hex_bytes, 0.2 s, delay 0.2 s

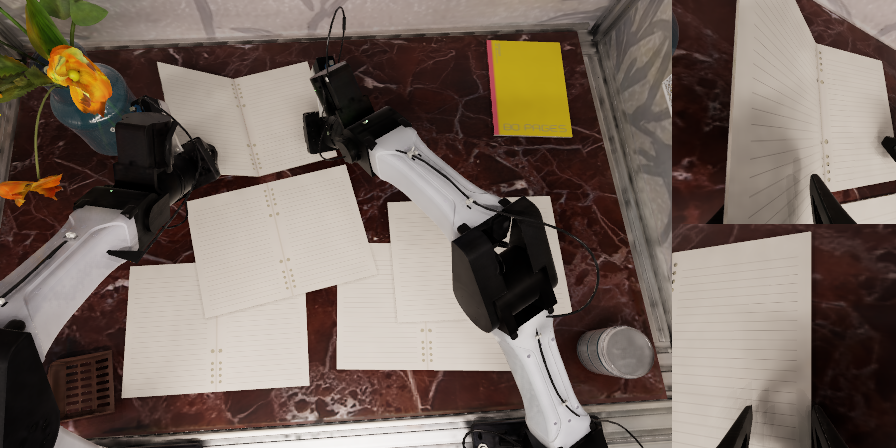R -18 739 397, -34 80 49, 93 21 30, 44. L -213 687 314, 12 75 65, 89 -37 26, 40. Camera 758, 2 96 28, 100 -2 0

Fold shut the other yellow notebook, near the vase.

8047F87FE80A7EF7E97DA8B18157386818325B6948
